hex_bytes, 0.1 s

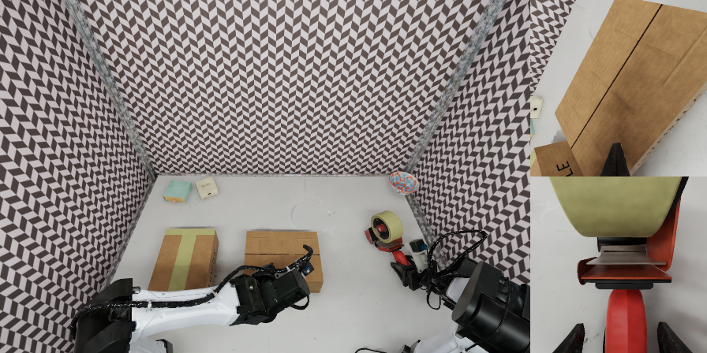R 441 820 392, -32 56 77, 93 1 38, 59. L 22 717 316, 17 67 73, 52 57 -64, 0. Camera 856, -1 72 70, 100 1 0

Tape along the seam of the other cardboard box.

7D47E88248227EC81D725800800800800800800FE6
